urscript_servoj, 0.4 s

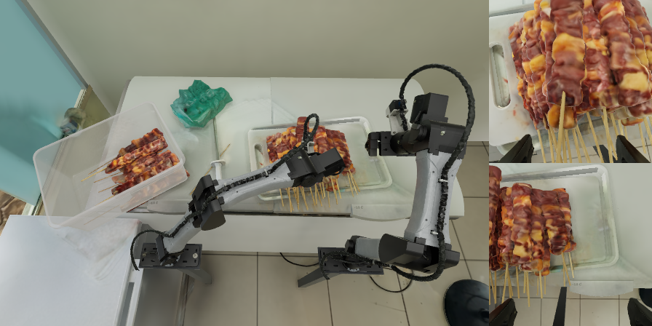R joints -12 76 99 -85 -5 -12, 272 -350 306, 47 -1 -88, 2 -100 2, 93. L joints -69 128 129 -68 -29 -57, 263 -138 185, 58 -14 -80, -13 -99 8, 70. Camera -151 34 973, 47 3 -88, 3 -100 -2
servoj([-0.2049, 1.3348, 1.7246, -1.4771, -0.0922, -0.2123]) # right
rq_move(0) # right
servoj([-1.1977, 2.2289, 2.2461, -1.1821, -0.5026, -0.9861]) # left
rq_move(64) # left

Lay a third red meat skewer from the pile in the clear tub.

servoj([-1.1240, 2.3463, 2.3265, -1.0914, -0.5978, -0.8432]) # left
rq_move(62) # left
